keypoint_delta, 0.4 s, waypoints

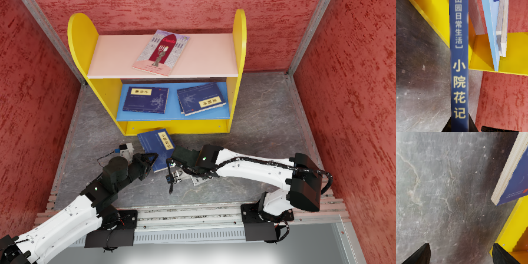R -27 785 278, -15 94 31, -36 -34 87, 62. L -185 779 327, 58 40 71, 34 -91 23, 10. Camera 919, -2 87 49, 100 2 0

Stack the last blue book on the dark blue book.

R522483491505498502508504495 L531387508447471540460456546
